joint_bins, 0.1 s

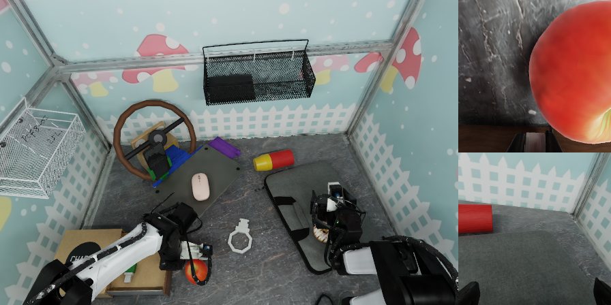R joints -1 88 12 67 6 -9, 366 -333 117, 98 -13 -17, -10 -98 18, 92. L joints -34 85 50 -56 -2 58, 194 184 47, 0 4 -100, -100 2 0, 18. Camera -50 1 861, 64 0 -77, -4 -100 -3

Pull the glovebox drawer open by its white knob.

128 128 128 128 128 128 255 128 125 132 119 128 128 93
